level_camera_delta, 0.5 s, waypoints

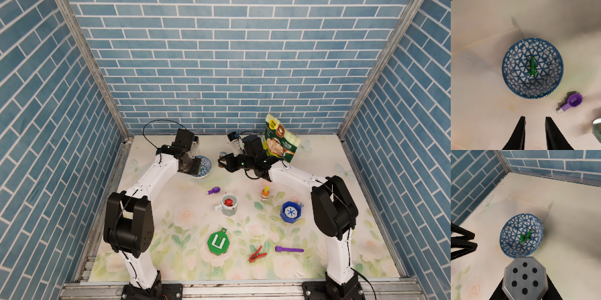R -2 763 571, -72 53 45, 68 38 63, 30. L -128 774 539, 11 89 44, 97 0 -25, 23. Camera 916, 1 77 63, 100 -1 0

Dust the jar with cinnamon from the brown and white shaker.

R515440370409506519495 L499500501501500499501
